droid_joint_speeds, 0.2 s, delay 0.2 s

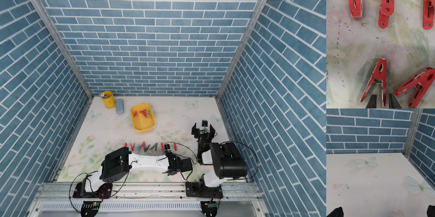R joints 1 89 10 71 13 -4, 359 -341 128, 97 -22 -13, -20 -97 11, 92. L joints -80 129 97 -54 -24 -88, 142 -118 25, 42 0 -91, 14 -99 7, 15. Camera -127 -67 879, 64 -1 -77, 0 -100 1

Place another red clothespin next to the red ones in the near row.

[0.00, 0.00, 0.00, 0.00, 0.00, 0.00, 0.00, 0.00, 0.00, 0.00, 0.00, 0.00, 0.00, 0.82]
